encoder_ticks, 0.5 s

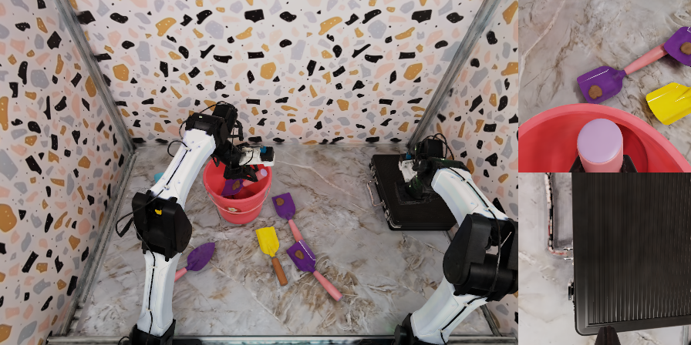R joints -10 103 82 -50 6 -14, 397 -401 135, 33 -17 -93, 0 -98 18, 0. L joints -19 128 134 -82 33 79, 419 69 220, 5 -59 -80, -97 15 -17, 20. Camera -132 58 876, 65 0 -76, 0 -100 0
1930,3215,2984,1477,2119,1885,0,1833,3504,3569,1119,2425,2951,20

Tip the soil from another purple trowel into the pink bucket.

1930,3215,2984,1477,2119,1885,0,1891,3566,3553,1189,2637,2914,0
